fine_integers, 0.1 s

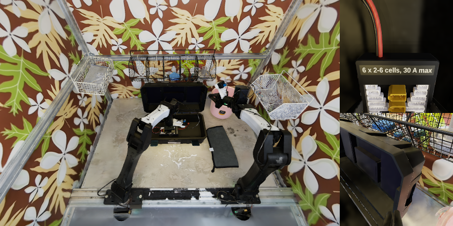R 507 -198 260, 68 66 -31, 69 -72 -1, 0. L 398 56 41, -4 -9 -100, -100 -1 4, 67. Camera -110 45 874, 62 1 -78, 0 -100 -2
50683,-19790,26018,-20821,-8288,-14976,0,39768,5570,4142,21755,-21410,536,6670

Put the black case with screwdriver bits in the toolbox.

50695,-19782,25992,-20836,-8284,-14967,0,40331,5117,3043,21856,-21532,825,2620
